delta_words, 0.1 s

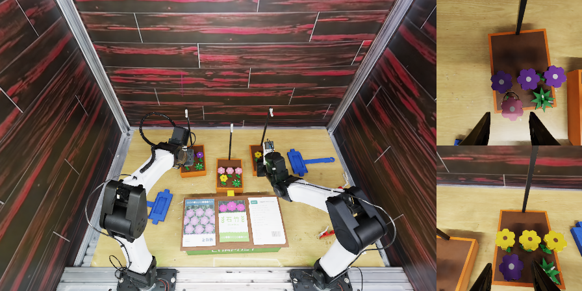R 196 788 557, -10 50 86, 99 1 11, 44. L -152 780 556, 0 86 51, 100 -1 0, 45. Camera 914, 0 78 63, 100 0 0

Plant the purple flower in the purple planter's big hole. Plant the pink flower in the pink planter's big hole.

R tipaway 0 close 1 L right 3 down 6 near 1 tipnear 1 close 1
